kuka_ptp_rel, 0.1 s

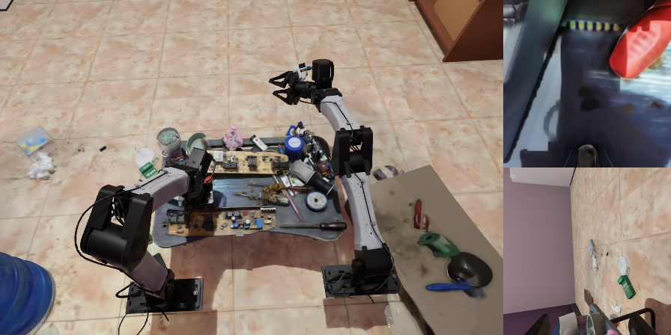R joints 5 162 146 -11 -56 62, 665 -101 113, 45 86 -25, -5 -26 -96, 60. L joints -20 95 50 -37 -4 -23, 274 182 14, 15 2 -99, 3 -100 -1, 14. Camera -121 26 888, 50 -2 -86, -8 -100 -2

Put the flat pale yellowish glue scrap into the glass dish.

R: GRIP(60.1)
L: PTP_REL {A1 -0.14, A2 -1.90, A3 2.77, A4 -4.87, A5 -0.35, A6 -0.46}
L: GRIP(10.0)
